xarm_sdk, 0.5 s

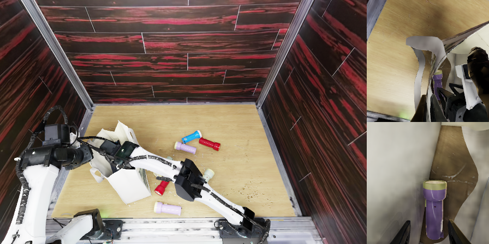R 234 225 96, 15 33 -93, 48 -85 -22, 48. L 233 325 234, 48 -3 -88, 36 -90 23, 4. Camera -119 -59 886, 63 0 -78, -1 -100 -1
right.set_servo_cartesian([233.5, 225.4, 96.3, -166.7, -16.7, 25.4])
right.set_gripper_position(461)
left.set_servo_cartesian([233.0, 325.3, 234.3, 165.4, -25.0, 28.2])
left.set_gripper_position(36)

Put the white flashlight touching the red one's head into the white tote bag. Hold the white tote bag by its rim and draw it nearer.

right.set_servo_cartesian([244.0, 234.4, 155.7, -160.8, -24.0, 18.6])
right.set_gripper_position(464)
left.set_servo_cartesian([232.9, 325.3, 234.6, 165.5, -25.1, 28.1])
left.set_gripper_position(0)
